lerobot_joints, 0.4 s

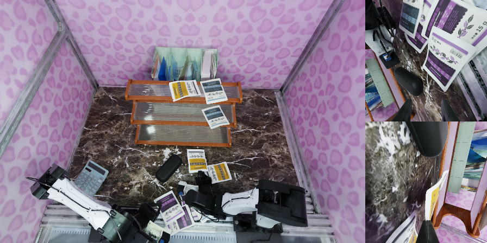R joints 79 90 24 13 57 -43, 192 -64 56, 88 16 -45, 44 10 90, 0. L joints -119 55 33 -56 -42 14, 24 115 107, 51 -43 -74, -60 44 -67, 36. Camera -97 1 973, 52 2 -85, 4 -100 -1
{"right_j1.pos": 78.7, "right_j2.pos": 89.7, "right_j3.pos": 23.8, "right_j4.pos": 12.8, "right_j5.pos": 56.7, "right_j6.pos": -43.1, "right_grip.pos": 0, "left_j1.pos": -119.0, "left_j2.pos": 55.1, "left_j3.pos": 32.8, "left_j4.pos": -56.2, "left_j5.pos": -41.7, "left_j6.pos": 14.2, "left_grip.pos": 40}

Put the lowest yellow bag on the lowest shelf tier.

{"right_j1.pos": 78.7, "right_j2.pos": 89.8, "right_j3.pos": 23.8, "right_j4.pos": 12.8, "right_j5.pos": 56.7, "right_j6.pos": -43.1, "right_grip.pos": 0, "left_j1.pos": -127.6, "left_j2.pos": 56.4, "left_j3.pos": 32.4, "left_j4.pos": -60.2, "left_j5.pos": -46.8, "left_j6.pos": 4.7, "left_grip.pos": 40}
